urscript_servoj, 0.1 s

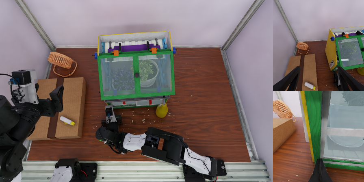R joints 72 136 75 33 62 25, 295 146 43, 97 14 -22, 14 -99 0, 0. L joints 2 49 84 -57 6 3, 244 290 411, 91 -9 -40, -10 -99 -1, 79. Camera 9 11 875, 42 0 -91, -2 -100 -1
servoj([1.2568, 2.3730, 1.3124, 0.5799, 1.0756, 0.4328]) # right
rq_move(255) # right
servoj([0.0302, 0.8632, 1.4652, -0.9998, 0.1095, 0.0510]) # left
rq_move(36) # left

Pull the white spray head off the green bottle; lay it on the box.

servoj([1.2752, 2.3629, 1.2887, 0.5691, 1.0976, 0.4773]) # right
rq_move(34) # left
